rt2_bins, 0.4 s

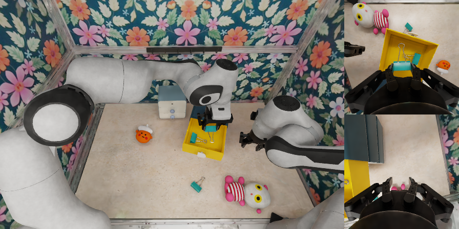R 340 -286 188, 12 -4 -99, -32 -95 0, 51. L 408 -105 252, 0 0 -100, 2 100 0, 48. Camera -51 77 889, 65 -1 -76, -3 -100 -1

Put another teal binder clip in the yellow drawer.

0 128 128 128 128 128 128 102 132 126 80 129 127 123 231
